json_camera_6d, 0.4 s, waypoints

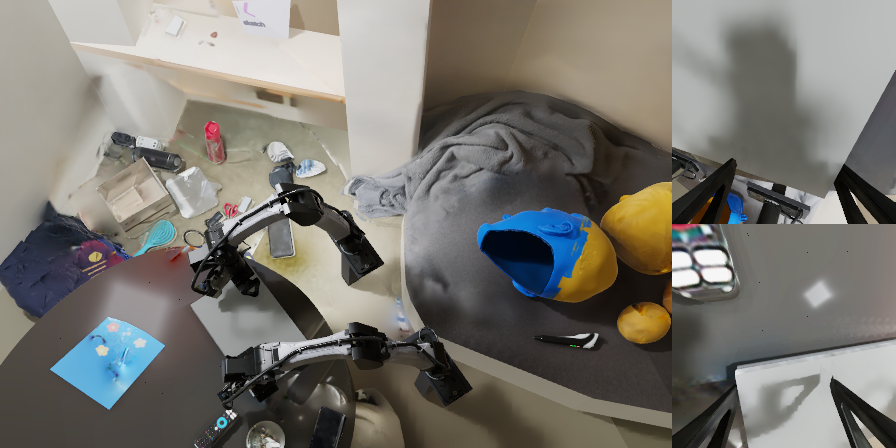R -233 426 1785, -27 34 90, -57 -81 13, 92. L -265 178 1914, 23 60 77, -56 -56 60, 92. Camera 1821, 0 -44 -90
{"right": {"position": [-0.233, 0.426, 1.785], "rotation": [-0.773, 0.480, -0.415, -0.573, -0.809, 0.132], "gripper": 0.092}, "left": {"position": [-0.265, 0.178, 1.914], "rotation": [-0.795, 0.571, -0.205, -0.562, -0.564, 0.605], "gripper": 0.092}}

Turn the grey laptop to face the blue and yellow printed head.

{"right": {"position": [-0.281, 0.391, 1.778], "rotation": [-0.893, 0.149, -0.424, -0.226, -0.964, 0.139], "gripper": 0.091}, "left": {"position": [-0.214, 0.210, 1.871], "rotation": [-0.922, 0.379, -0.081, -0.301, -0.570, 0.764], "gripper": 0.092}}
